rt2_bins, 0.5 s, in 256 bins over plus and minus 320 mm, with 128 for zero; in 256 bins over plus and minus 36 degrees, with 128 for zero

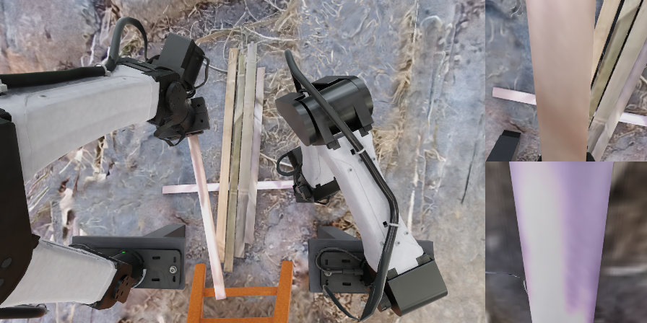R 159 -152 40, -1 1 -100, -100 -2 0, 20. L 283 133 296, 0 2 -100, 22 -98 -2, 19. Camera 156 -14 865, 9 5 -99, 0 -100 -5

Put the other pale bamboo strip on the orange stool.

0 128 128 128 129 130 126 255 80 102 130 129 129 82 255
